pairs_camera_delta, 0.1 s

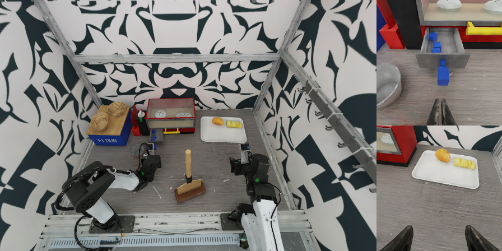R 244 160 790, -13 -31 94, 99 -14 9, 69. L -201 164 928, -5 -44 90, 100 -3 3, 5. Camera 884, 0 -63 -78

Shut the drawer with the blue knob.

R: position x=+0 y=+0 z=+0 rotation rx=-0.1 ry=+0.0 rz=+0.0 grip=+1 | L: position x=+4 y=+1 z=+2 rotation rx=-0.5 ry=+1.1 rz=+0.4 grip=-1
